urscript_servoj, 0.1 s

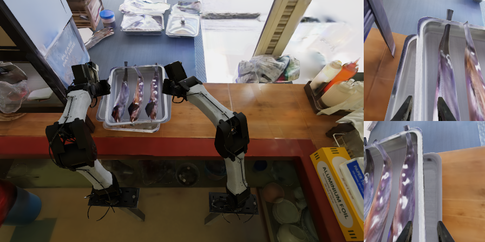R joints 36 117 110 -39 6 34, 464 51 207, 62 31 -72, 10 -94 -33, 33. L joints 18 95 77 -26 15 -2, 455 360 200, 74 -4 -67, 14 -97 21, 32. Camera -165 -19 898, 54 0 -84, 5 -100 3
servoj([0.6227, 2.0507, 1.9248, -0.6868, 0.1106, 0.5975]) # right
rq_move(167) # right
servoj([0.3064, 1.6544, 1.3413, -0.4609, 0.2616, -0.0432]) # left
rq_move(167) # left

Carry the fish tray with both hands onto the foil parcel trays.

servoj([0.6316, 2.0412, 1.9171, -0.6346, 0.1035, 0.5930]) # right
rq_move(166) # right
servoj([0.3006, 1.6324, 1.3544, -0.4873, 0.2624, -0.0571]) # left
rq_move(166) # left
